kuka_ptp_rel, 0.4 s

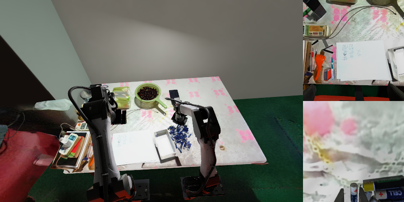R joints 11 124 82 -42 6 44, 414 -138 20, 13 -8 -99, -55 -84 -1, 18. L joints 13 77 98 -86 6 11, 268 246 342, 44 1 -90, 1 -100 0, 92. Camera -110 64 904, 65 -1 -76, -5 -100 -3

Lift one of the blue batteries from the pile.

R: PTP_REL {A1 0.04, A2 0.27, A3 0.06, A4 0.21, A5 0.01, A6 0.07}
